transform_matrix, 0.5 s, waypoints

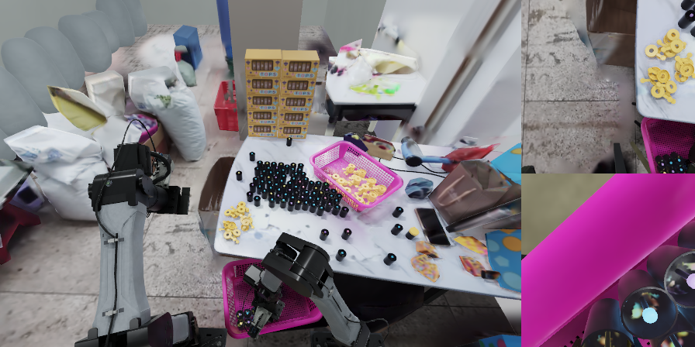R 105 9 -143, -25 11 -96, 47 88 -2, 27. L 276 276 318, 50 1 -87, 0 -100 0, 92. Camera -96 19 846, 68 2 -74, 3 -100 0
right matrix: -0.849 0.466 -0.248 0.105 0.453 0.885 0.113 0.009 0.272 -0.016 -0.962 -0.143; gripper: 0.027
left matrix: 0.867 0.002 0.499 0.276 0.000 -1.000 0.005 0.276 0.499 -0.005 -0.867 0.318; gripper: 0.092

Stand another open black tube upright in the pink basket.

right matrix: -0.848 0.465 -0.254 0.104 0.450 0.885 0.118 0.010 0.280 -0.014 -0.960 -0.143; gripper: 0.042
left matrix: 0.866 0.003 0.499 0.276 0.000 -1.000 0.005 0.276 0.499 -0.004 -0.866 0.318
